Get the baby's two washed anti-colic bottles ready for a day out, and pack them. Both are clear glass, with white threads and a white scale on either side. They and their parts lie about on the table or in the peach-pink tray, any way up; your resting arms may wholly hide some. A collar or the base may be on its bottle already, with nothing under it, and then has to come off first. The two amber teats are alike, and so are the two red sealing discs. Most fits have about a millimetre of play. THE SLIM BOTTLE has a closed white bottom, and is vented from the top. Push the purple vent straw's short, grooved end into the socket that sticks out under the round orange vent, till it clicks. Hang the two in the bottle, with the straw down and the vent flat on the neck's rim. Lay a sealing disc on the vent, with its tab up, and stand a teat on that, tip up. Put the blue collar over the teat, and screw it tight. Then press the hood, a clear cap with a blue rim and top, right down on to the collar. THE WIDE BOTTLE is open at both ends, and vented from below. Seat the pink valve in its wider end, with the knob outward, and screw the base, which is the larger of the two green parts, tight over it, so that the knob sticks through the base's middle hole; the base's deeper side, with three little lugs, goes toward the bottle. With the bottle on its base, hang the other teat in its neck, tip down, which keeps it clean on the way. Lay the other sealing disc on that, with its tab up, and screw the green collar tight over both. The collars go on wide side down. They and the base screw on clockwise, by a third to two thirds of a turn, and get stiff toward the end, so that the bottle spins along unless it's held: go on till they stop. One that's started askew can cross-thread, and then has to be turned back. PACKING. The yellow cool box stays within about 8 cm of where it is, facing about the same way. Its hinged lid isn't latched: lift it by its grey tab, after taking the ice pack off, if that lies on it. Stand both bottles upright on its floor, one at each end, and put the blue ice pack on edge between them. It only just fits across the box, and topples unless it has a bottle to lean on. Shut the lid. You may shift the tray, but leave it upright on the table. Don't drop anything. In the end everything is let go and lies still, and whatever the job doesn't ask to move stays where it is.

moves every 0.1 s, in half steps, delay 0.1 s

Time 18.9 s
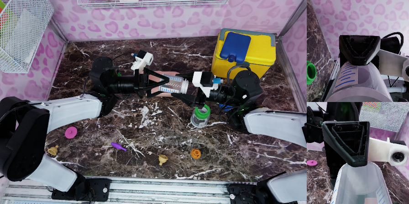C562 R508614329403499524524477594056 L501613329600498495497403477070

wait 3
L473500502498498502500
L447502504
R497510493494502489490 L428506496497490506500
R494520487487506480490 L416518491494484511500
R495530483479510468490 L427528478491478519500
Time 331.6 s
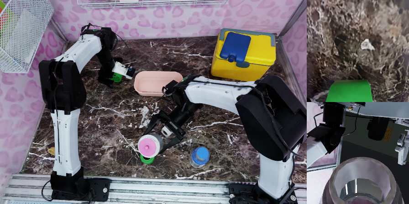C562 R489633285426515434567515428066 L442665374498600495474495404091

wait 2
L500480500
L500460500
L500436502
L501420504
L500420502
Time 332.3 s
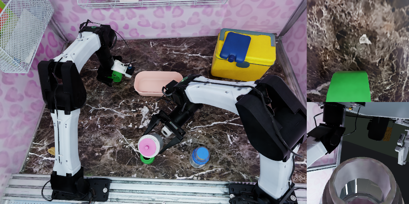C562 R489633285426515434567515428066 L442660374498600495474495404091

L499430494
L500448490
L500462488
L500478488
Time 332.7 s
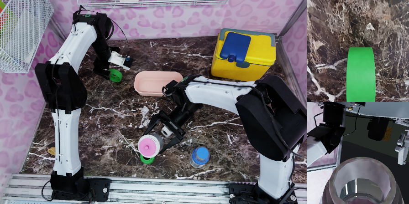C562 R489633285426515434567515428066 L442650375498600497474497404091

L499486492
L501490494
L500490500
L502490502
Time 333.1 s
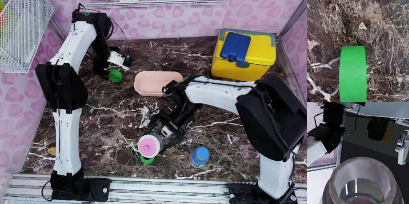C562 R489633285426515434567515428066 L442649374498600494474494404091

L501490504
L501490504
L502492502
hold
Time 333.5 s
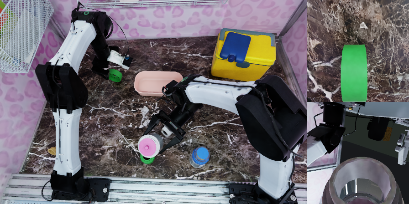C562 R489633285426515434567515428066 L442648374498600495474495404091

hold
hold
hold
R501500529495508495490 L518478489503500494460
R503500559490514488490 L536456477506500489460
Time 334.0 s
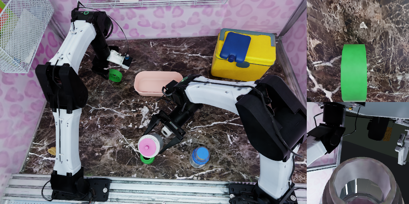C562 R489633285426515434567515428066 L442648374498600495474494404082

R503500571488518486490 L543446471508500487465
R505508584485520481490 L552418468515498484485
R505514580479520478490 L560402469519498481493
R503516580479518476490 L558404469520496479500
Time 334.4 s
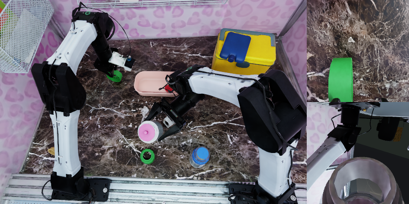C562 R489631297421516441560510421066 L447644369502600493472494404038

R505518580480518474490 L555412462516496478500
R508516578480520474490 L553418458514494478500
R508518578478520472490 L554420454514494476500
R507522556483514477490 L542436466513496480500
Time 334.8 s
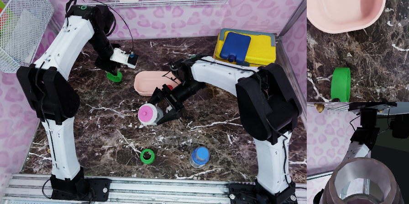C562 R489630310416517449552498414066 L455634362511599497472500404038

R504524551487512480490 L540434464513496480500
R503526545489510480490 L541434460512496478500
R502524553489512480490 L547430447510498477500
R503522543494508485490 L539438460511498480500
